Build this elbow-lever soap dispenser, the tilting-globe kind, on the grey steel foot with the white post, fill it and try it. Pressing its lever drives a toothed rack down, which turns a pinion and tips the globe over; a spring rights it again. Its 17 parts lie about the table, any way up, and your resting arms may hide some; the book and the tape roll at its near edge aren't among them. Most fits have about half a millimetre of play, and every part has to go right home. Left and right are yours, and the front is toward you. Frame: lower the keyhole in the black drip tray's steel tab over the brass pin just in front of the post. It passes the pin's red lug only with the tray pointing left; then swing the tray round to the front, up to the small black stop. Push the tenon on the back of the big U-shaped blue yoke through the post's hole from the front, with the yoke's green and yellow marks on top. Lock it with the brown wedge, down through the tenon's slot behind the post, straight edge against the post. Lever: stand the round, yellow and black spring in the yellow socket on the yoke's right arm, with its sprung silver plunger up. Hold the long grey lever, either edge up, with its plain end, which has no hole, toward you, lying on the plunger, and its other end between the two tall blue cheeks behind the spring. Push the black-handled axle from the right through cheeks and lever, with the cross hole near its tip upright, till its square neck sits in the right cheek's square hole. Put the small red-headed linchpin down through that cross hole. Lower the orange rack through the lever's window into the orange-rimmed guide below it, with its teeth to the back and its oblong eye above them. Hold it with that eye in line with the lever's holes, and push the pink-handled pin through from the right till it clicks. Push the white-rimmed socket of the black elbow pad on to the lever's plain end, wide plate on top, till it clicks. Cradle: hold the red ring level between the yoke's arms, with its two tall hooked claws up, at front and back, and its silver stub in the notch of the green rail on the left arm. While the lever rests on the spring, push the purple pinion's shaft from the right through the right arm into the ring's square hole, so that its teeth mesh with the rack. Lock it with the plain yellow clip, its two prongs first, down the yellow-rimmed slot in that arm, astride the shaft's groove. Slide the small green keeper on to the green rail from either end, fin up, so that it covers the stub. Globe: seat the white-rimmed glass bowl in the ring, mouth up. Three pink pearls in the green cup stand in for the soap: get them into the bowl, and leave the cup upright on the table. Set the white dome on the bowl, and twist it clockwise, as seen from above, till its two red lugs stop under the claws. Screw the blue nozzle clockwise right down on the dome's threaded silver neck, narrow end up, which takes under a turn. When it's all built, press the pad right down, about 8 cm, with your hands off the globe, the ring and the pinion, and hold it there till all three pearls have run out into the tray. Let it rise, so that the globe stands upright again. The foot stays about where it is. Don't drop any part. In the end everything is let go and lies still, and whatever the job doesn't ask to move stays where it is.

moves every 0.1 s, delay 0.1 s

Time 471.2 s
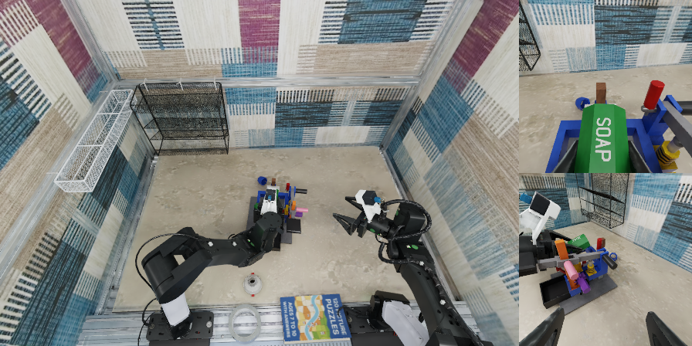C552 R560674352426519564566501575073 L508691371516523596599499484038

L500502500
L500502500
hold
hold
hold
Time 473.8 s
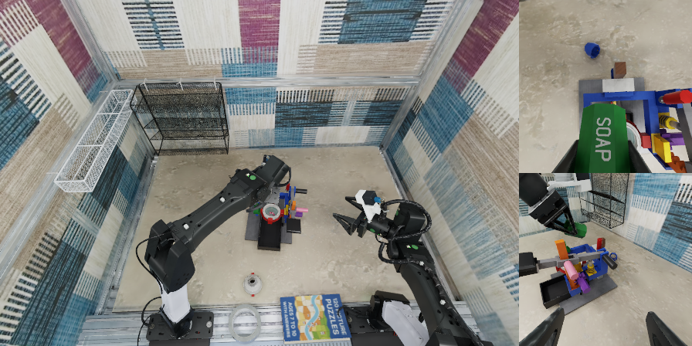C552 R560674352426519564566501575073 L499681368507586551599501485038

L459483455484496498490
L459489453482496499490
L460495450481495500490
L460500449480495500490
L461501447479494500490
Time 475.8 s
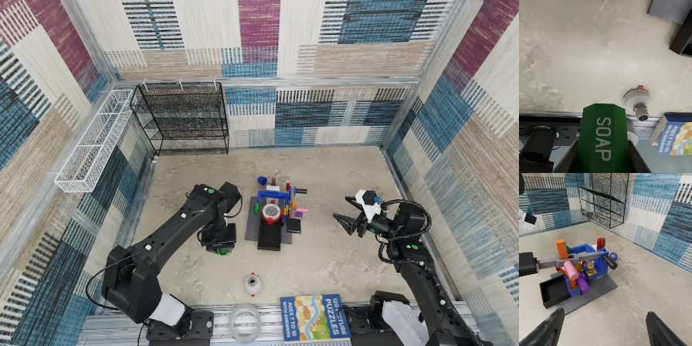C552 R560674352426519564566501575073 L467698322506598480599496512038

L492522466480489499490
L493523465480488498490
L493523465480488499490
L494522467481489499490
L497518472484490499490
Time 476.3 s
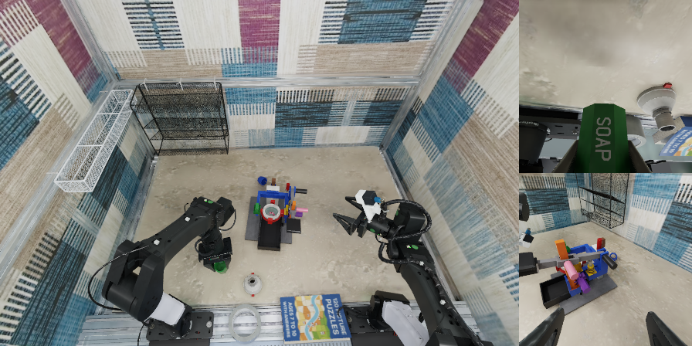C552 R560674352426519564566501575073 L464711312510592463597498523038

L497516474485491499490
L497512475486492500490
L498506479487493500490
L498504482489494500490
L497503483490494501490
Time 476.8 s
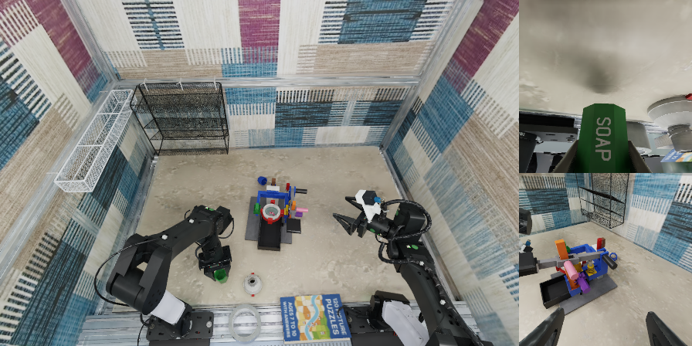C552 R560674352426519564566501575073 L464718308513590458596498527038

L496504483490495501490
L496503483490495501490
L497503483490495501490
L497503483490496501490
L496501483490496501490
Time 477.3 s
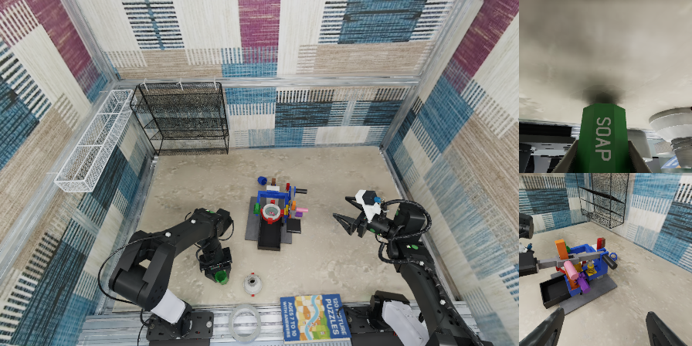C552 R560674352426519564566501575073 L464721308514590458596498528038

L496498483490496502490
L496495483491496502490
L496494483490496502490
L496494482490496502490
L495493482490496502490
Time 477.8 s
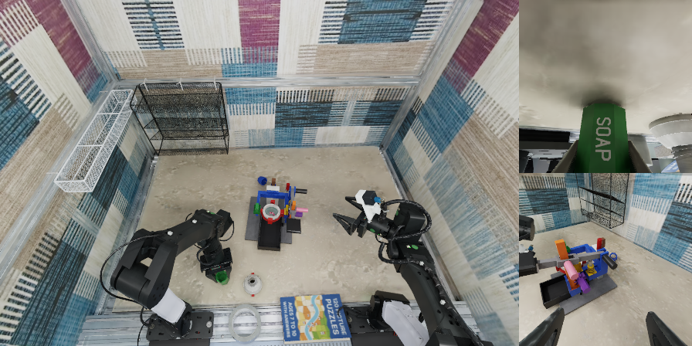C552 R560674352426519564566501575073 L465723308515590458596498528038

L495493482490496502490
L495494484491497502490
L496495487493498502490
L497496491495499501490
L498498495
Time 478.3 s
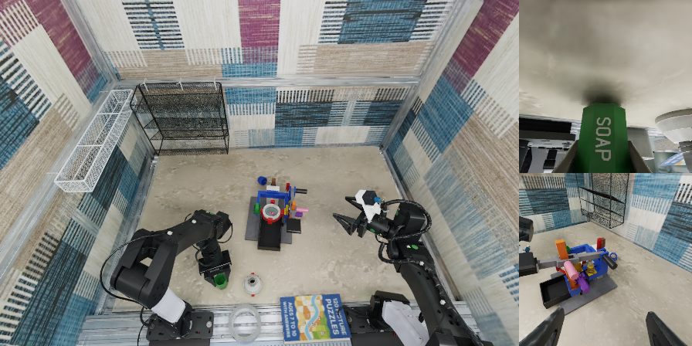C552 R560674352426519564566501575073 L464722305515587452595501532038

L499499498
hold
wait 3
L500504502
L500506502
L500507502
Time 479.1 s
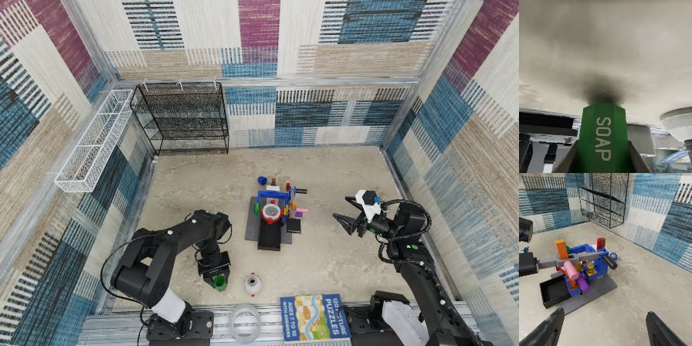C552 R560674352426519564566501575073 L463721303515585450595502532038

L501509504
L502510506503501499490
L502510506503501499490
L502507506503501498490
L502506506503501499490
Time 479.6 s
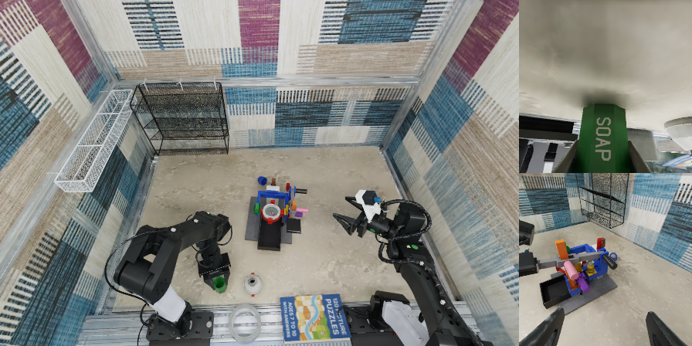C552 R560674352426519564566501575073 L463723303514584449595504532038

L500500500500500500490
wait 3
L500500500500500500529
L500500500500500500529
L500500500500500500526
hold
hold
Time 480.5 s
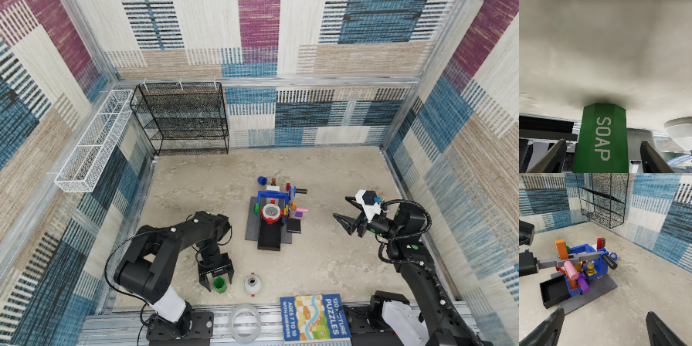C552 R560674352426519564566501575073 L463723303515584448594504533065

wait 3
L499492505
L497483510
L496475516
L496471520
L497465513502504499500
L497460505503507498500
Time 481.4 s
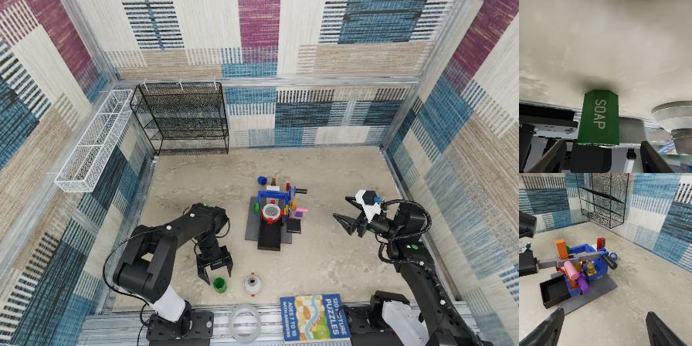C552 R560674352426519564566501575073 L463717307517584449594502535065

L499467500506512495500
L501475499510516492500
L503484499513519490500
L505489501514521488500
L506493503516522487489
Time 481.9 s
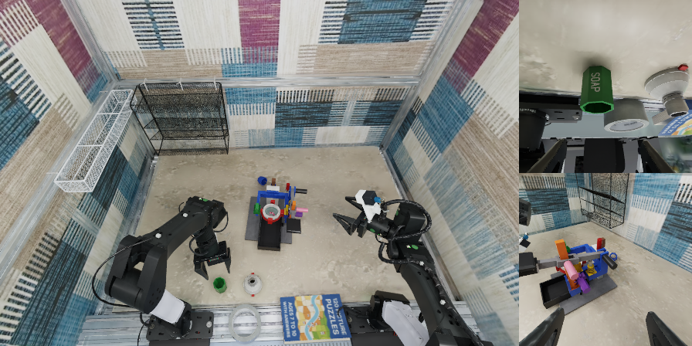C552 R560674352426519564566501575073 L463708307517586452597493523065

L507495503516523487489
L508498504517523487493
L510498505517523486500
L511499507518523486500
L512499507518523486500
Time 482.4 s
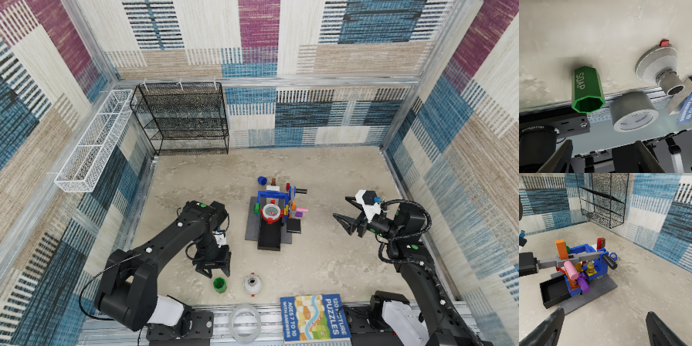C552 R560674352426519564566501575073 L465706306519590461597476493054

L513498508519523486500
L513498508519523486500
L514497509520524485500
L514497509520524485500
L515497510520524485500
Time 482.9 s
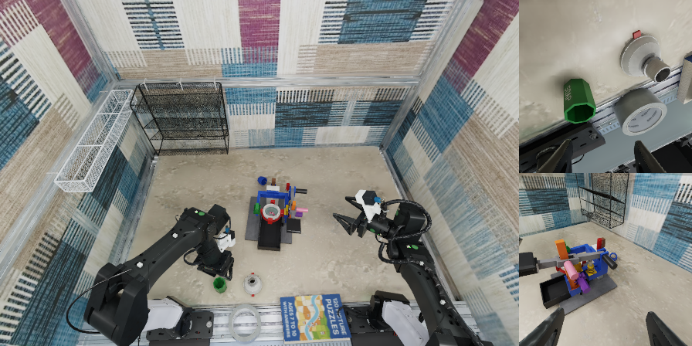C552 R560674352426519564566501575073 L467706306522593469589468468054

L516497510520524485500
L517496510520524486500
L517496510520524486500
L518495510521524486500
L518494510521523485500
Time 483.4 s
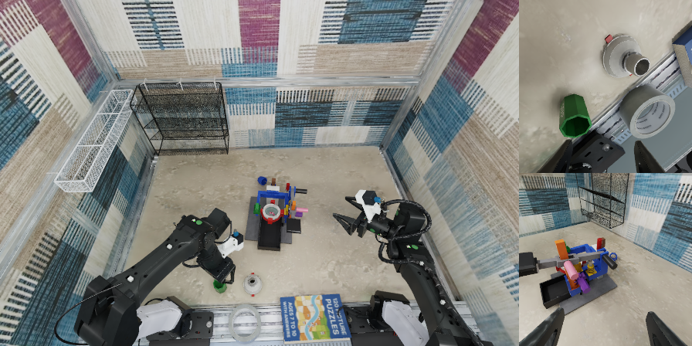C552 R560674352426519564566501575073 L469707305527594478571465438054

L518493510522523485500
L519493511522523485500
L520493511522524486500
L520492511522524486500
L521491511523524486500
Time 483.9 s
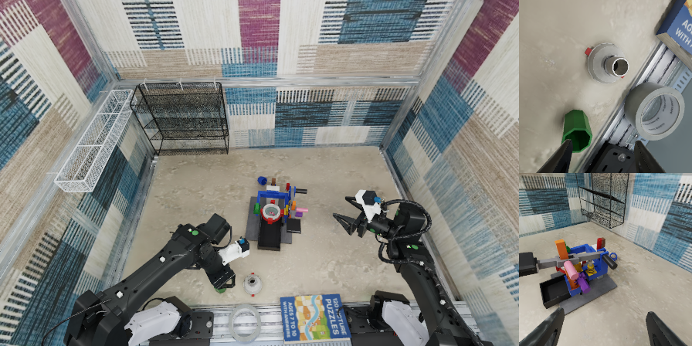C552 R560674352426519564566501575073 L472707304533593486548471417054

L521491511523524485500
L522491511524524486500
L522490511524524486500
L524490511524524486500
L525491512524523485500
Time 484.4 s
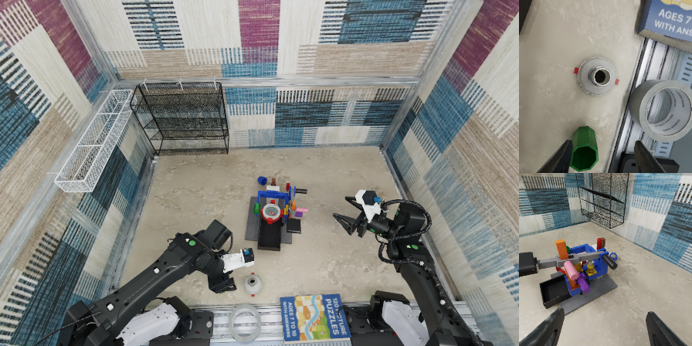C552 R560674352426519564566501575073 L475707304540592493522483404054

L524494512520518487500
L523495513516512489500
L522495513513508490500
L521496513512505491500
L520497513511504491500
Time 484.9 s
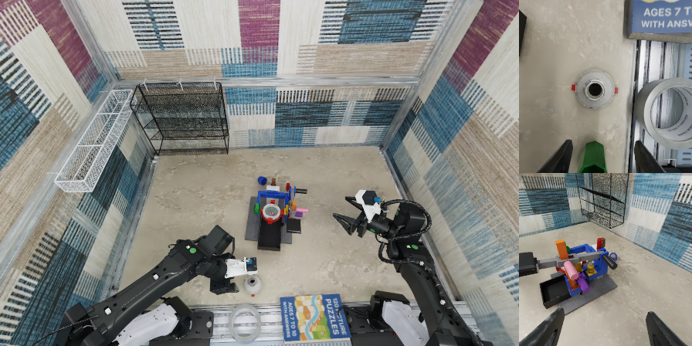C552 R560674352426519564566501575073 L478710304544590496507492401054

L520497513510504492500
L518494514510502492500
L517492514509502493500
L515491514509501493500
L514491514509501493500
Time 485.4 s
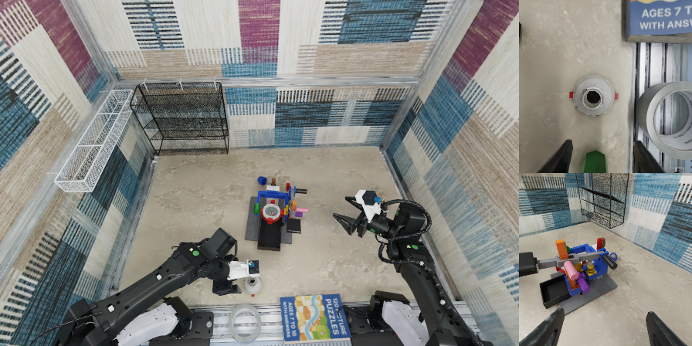C552 R560674352426519564566501575073 L480711303545589496505493400054

L513491513509501493500
L512491513508501494500
L511491512507501494500
L509492510506500495500
L507493508505500496500
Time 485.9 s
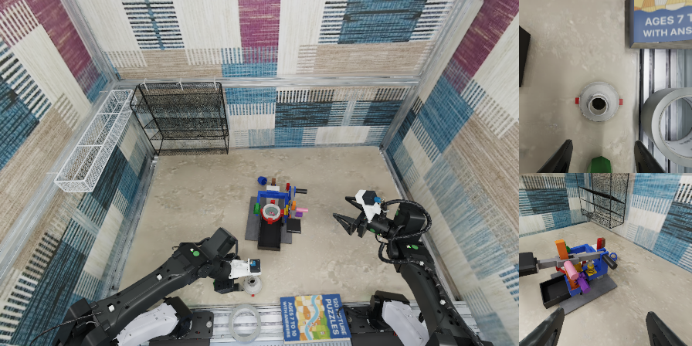C552 R560674352426519564566501575073 L482710306548587500504498400054

L504495505503500498500
L502497503
L500499501
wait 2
L505505500
L509512499501500501500
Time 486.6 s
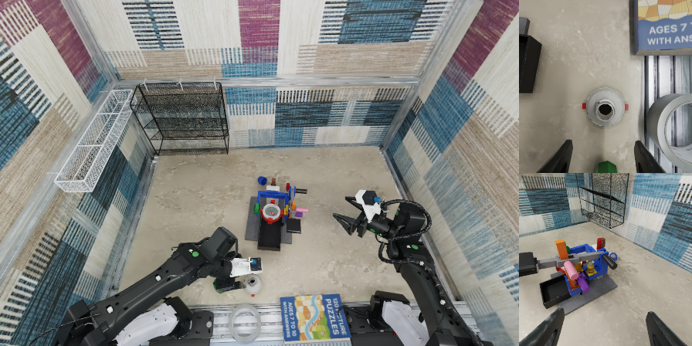C552 R560674352426519564566501575073 L483709307550587502504500400054

L512517499
L511521500
L507519501
L504513502
L501507501
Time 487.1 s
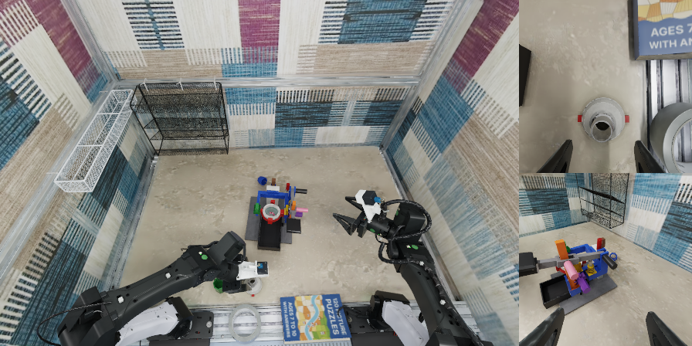C552 R560674352426519564566501575073 L488714306549587502502502400054

L501509500
L501514498
L502516498
L500514498
L501512499
